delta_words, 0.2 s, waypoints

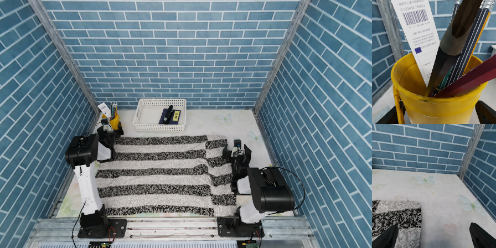R 270 763 489, 15 17 97, 98 -14 -12, 92. L -468 808 680, -18 6 98, 98 0 18, 91. Camera 871, 0 76 65, 100 0 0

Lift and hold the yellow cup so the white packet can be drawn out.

R right 0 tipaway 0 L left 2 down 12 away 8 tipnear 2 tipright 1 open 1
